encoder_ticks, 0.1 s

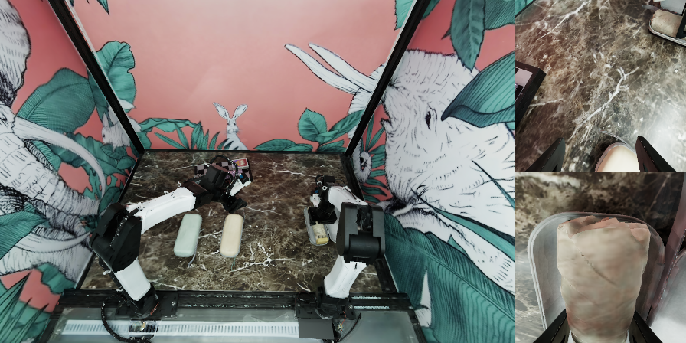R joints -4 103 63 -50 -1 -12, 308 -328 26, 1 2 -100, 11 -99 -2, 51. L joints -38 101 71 -19 16 19, 361 1 129, 35 -59 -72, -86 -52 1, 65. Camera -119 -60 889, 63 -1 -77, 1 -100 1
1997,3215,2770,1479,2033,1912,51,1619,3197,2857,1834,2235,2260,65

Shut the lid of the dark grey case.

1996,3189,2806,1414,2036,1911,50,1567,3252,2912,1832,2199,2240,60
